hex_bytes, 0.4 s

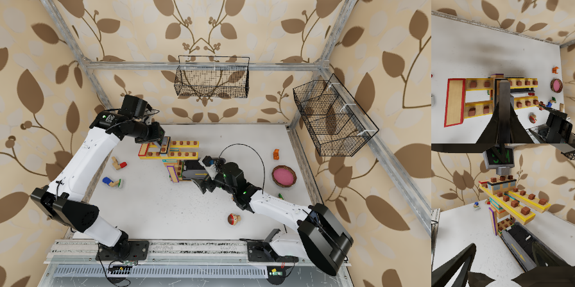R -66 663 381, -79 29 54, 57 1 83, 93. L -235 558 488, 26 82 51, 95 -30 -1, 11. Camera 867, 0 78 63, 100 0 0

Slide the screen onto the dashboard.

8008008008008008000007F38018027F77FA803FFF
